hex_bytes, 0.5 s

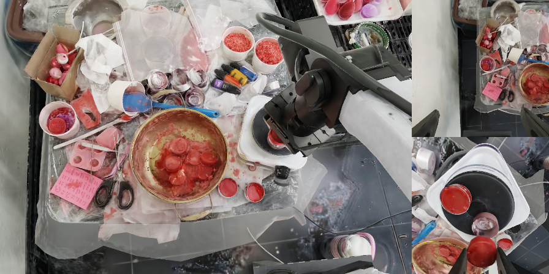R 162 568 187, -5 100 6, 64 8 -77, 31. L -282 361 144, -2 88 47, 100 -2 9, 92. Camera 678, 5 95 30, 100 -5 0

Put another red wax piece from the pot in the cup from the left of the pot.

80D80C8288007F8800B35800800800800800800000
